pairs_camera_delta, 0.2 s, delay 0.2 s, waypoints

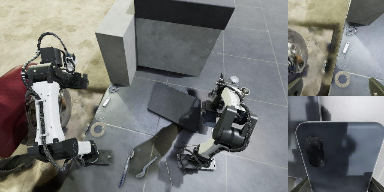R 381 105 890, -1 55 83, 97 21 -13, 77. L -314 -64 721, 2 2 100, 100 4 -2, 94. Camera 906, -1 -52 -85

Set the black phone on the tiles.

R: position x=+32 y=+12 z=-20 rotation rx=+1.7 ry=+0.2 rz=-1.0 grip=-14 | L: position x=+0 y=+0 z=+0
